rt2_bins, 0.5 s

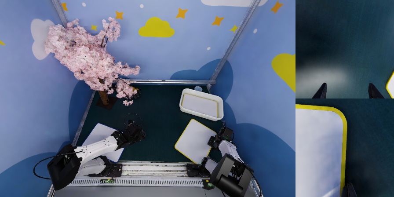R 167 -436 15, 29 -26 -92, -58 -81 4, 0. L 203 91 73, 44 -43 -79, 18 -82 54, 56. Camera -126 55 888, 63 -1 -78, 0 -100 1

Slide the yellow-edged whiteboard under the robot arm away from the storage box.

0 156 163 128 128 128 142 255 128 128 128 128 128 128 105
